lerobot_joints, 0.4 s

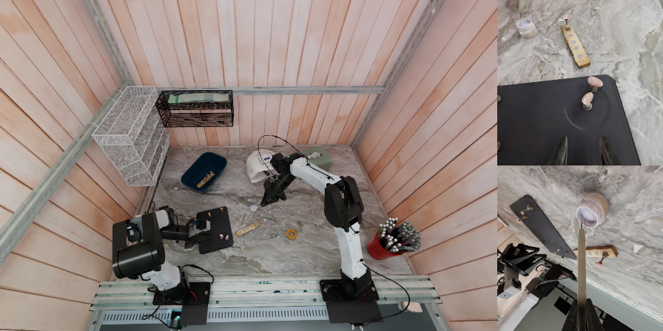R joints 28 126 105 -73 -45 35, 310 -5 107, -38 60 -70, -28 -80 -54, 7. L joints 19 91 34 -48 55 111, 201 227 46, 12 -82 -56, -99 -12 -4, 29. Camera -113 62 871, 64 -1 -77, -2 -100 0
{"right_j1.pos": 27.6, "right_j2.pos": 126.3, "right_j3.pos": 105.4, "right_j4.pos": -73.0, "right_j5.pos": -45.4, "right_j6.pos": 34.9, "right_grip.pos": 8, "left_j1.pos": 18.6, "left_j2.pos": 90.6, "left_j3.pos": 34.4, "left_j4.pos": -48.2, "left_j5.pos": 54.9, "left_j6.pos": 110.7, "left_grip.pos": 31}

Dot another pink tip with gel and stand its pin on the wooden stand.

{"right_j1.pos": 27.6, "right_j2.pos": 126.3, "right_j3.pos": 105.4, "right_j4.pos": -73.0, "right_j5.pos": -45.4, "right_j6.pos": 34.9, "right_grip.pos": 0, "left_j1.pos": 18.8, "left_j2.pos": 90.5, "left_j3.pos": 34.7, "left_j4.pos": -51.2, "left_j5.pos": 54.8, "left_j6.pos": 110.9, "left_grip.pos": 32}
